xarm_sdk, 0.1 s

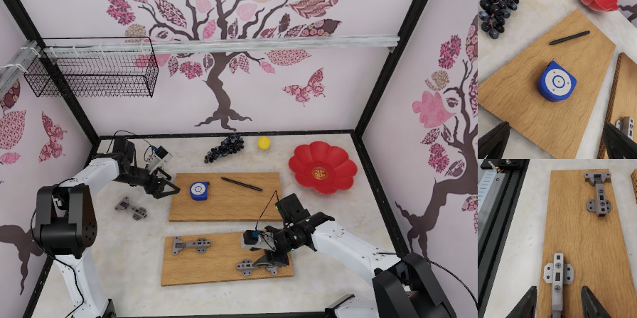R 175 -91 95, -9 71 -70, 100 8 -4, 44. L 428 177 110, 16 -77 -61, -80 -47 38, 91. Camera -115 -47 891, 63 -1 -77, -2 -100 -1
right.set_servo_cartesian([175.2, -91.1, 95.1, -176.5, -45.5, 92.0])
right.set_gripper_position(399)
left.set_servo_cartesian([427.9, 177.3, 109.6, 148.3, -44.1, -36.4])
left.set_gripper_position(827)

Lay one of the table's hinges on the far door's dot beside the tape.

right.set_servo_cartesian([192.5, -70.0, 101.3, -179.4, -44.9, 92.5])
right.set_gripper_position(402)
left.set_servo_cartesian([424.3, 202.6, 95.2, 146.3, -32.9, -23.1])
left.set_gripper_position(836)
